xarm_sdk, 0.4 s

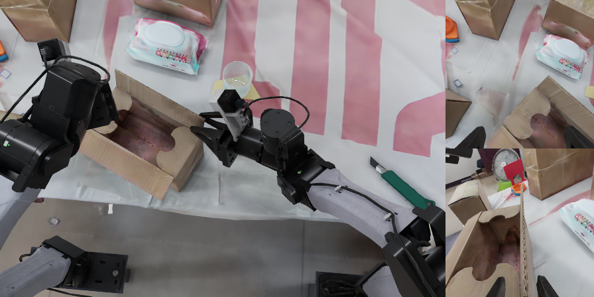R 290 64 177, 36 89 -27, 88 -42 -23, 31. L 290 268 273, 67 15 -73, 30 -95 8, 75. Camera -5 10 978, 30 1 -96, 8 -100 2
right.set_servo_cartesian([290.0, 64.3, 177.4, -139.4, -69.4, 25.5])
right.set_gripper_position(290)
left.set_servo_cartesian([289.8, 267.6, 273.0, 173.9, -43.1, 21.9])
left.set_gripper_position(696)

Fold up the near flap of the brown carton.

right.set_servo_cartesian([277.0, 68.0, 178.5, -211.1, -71.7, 94.1])
right.set_gripper_position(197)
left.set_servo_cartesian([287.2, 231.9, 254.6, 172.8, -34.5, 48.4])
left.set_gripper_position(594)
